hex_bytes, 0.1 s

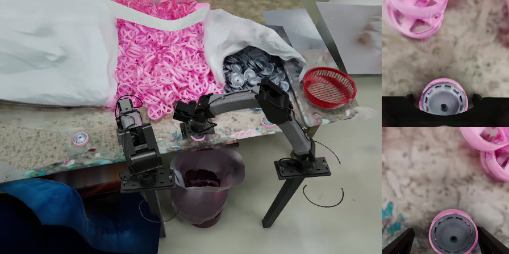R 23 1044 721, -8 95 31, 97 1 22, 88. L -232 1049 699, -8 94 32, 97 0 23, 88. Camera 1064, 0 81 58, 100 0 0

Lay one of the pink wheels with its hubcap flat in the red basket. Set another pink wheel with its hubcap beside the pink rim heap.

7FB8048068008008006907FC7FF8067ED8057F36A4
